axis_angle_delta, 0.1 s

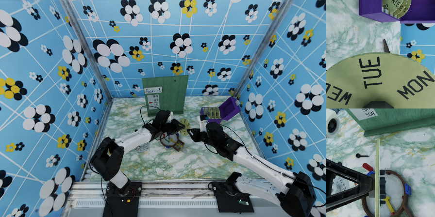R 271 -88 198, 66 56 -50, 30 -81 -50, 29. L 307 -39 182, 31 -82 -48, 1 -50 86, 25. Camera -129 66 893, 64 1 -77, 0 -100 -2

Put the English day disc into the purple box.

right position: 0.8 0.5 -0.3; rotation: 0.73 -0.67 0.14 0.3; gripper: 2.9
left gripper: 0.0
